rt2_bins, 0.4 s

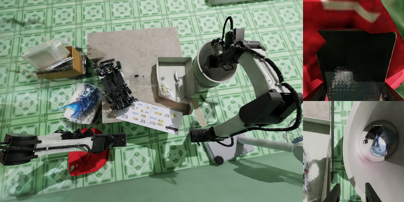R 420 -313 363, 28 11 -95, 11 -99 -9, 35. L 7 576 53, -15 6 -99, 75 66 -7, 76. Camera 89 51 962, 20 -2 -98, -5 -100 1

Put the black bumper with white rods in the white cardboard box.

0 145 101 95 137 129 132 158 128 127 128 128 128 128 162
